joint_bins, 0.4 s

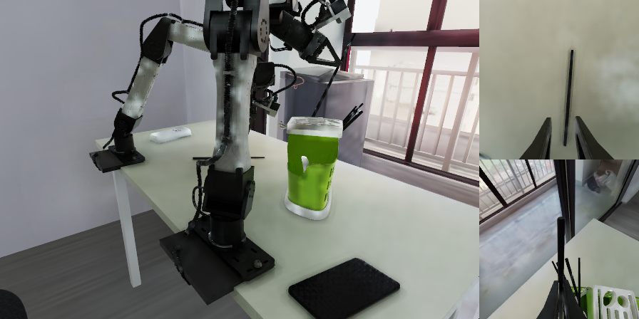R joints 32 97 105 -70 54 66, 383 -228 323, 67 -54 -52, -69 -71 -14, 5. L joints -38 119 102 -70 -1 -8, 325 55 97, 7 -2 -100, -52 -86 -2, 25. Camera -265 -705 362, 56 75 -36, 80 -60 0

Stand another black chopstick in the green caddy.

122 121 118 134 128 116 0 127 132 123 135 128 128 71
